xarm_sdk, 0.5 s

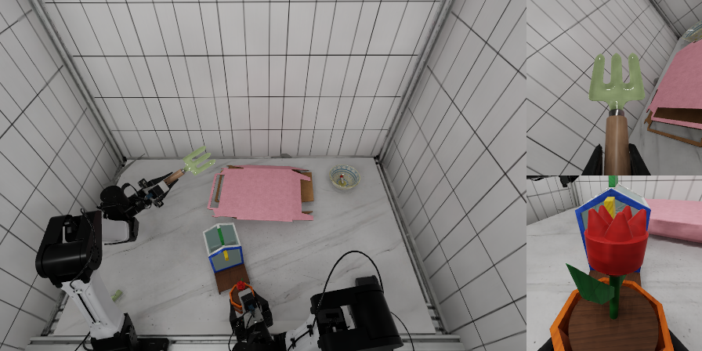R 120 2 78, 87 42 -25, 42 -91 -4, 62. L 463 246 202, 72 -69 8, -46 -55 -70, 23. Camera -130 -64 898, 66 1 -75, 0 -100 -1
right.set_servo_cartesian([119.6, 2.2, 77.5, -171.8, -75.1, 16.9])
right.set_gripper_position(570)
left.set_servo_cartesian([463.1, 246.4, 201.5, -83.6, -45.6, -138.4])
left.set_gripper_position(208)

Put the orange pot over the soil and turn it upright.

right.set_servo_cartesian([111.3, 6.7, 69.6, -200.9, -80.9, 40.3])
right.set_gripper_position(197)
left.set_servo_cartesian([496.5, 312.5, 156.0, -106.3, -63.8, -110.1])
left.set_gripper_position(0)
